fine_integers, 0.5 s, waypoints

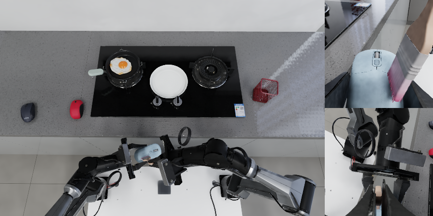R 68 38 213, -4 81 -59, 90 28 32, 5. L 117 74 78, 27 -89 -37, -96 -25 -11, 55. Camera -3 4 893, 36 0 -93, -1 -100 -1
6813,3775,21280,-12709,-20579,-10109,519,11713,7438,7819,16768,-13997,12458,5521

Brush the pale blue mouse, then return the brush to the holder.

10386,591,21974,-14266,-19723,-11068,0,11730,7431,7855,16768,-13997,12456,1451
